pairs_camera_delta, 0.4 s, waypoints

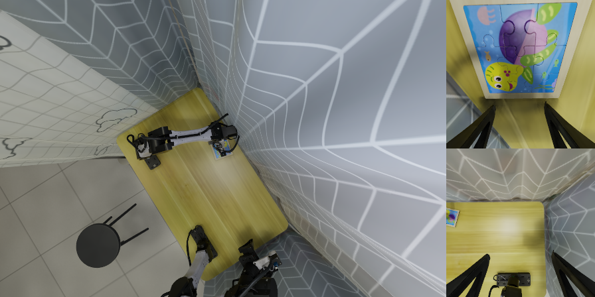R 141 425 750, 40 -21 89, 53 84 -4, 92. L -30 -65 1061, 0 4 100, -95 32 -1, 73. Camera 1078, 0 -4 -100

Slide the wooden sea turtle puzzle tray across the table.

L: position x=+0 y=+14 z=+11 rotation rx=-0.3 ry=-0.5 rz=-0.6 grip=-1
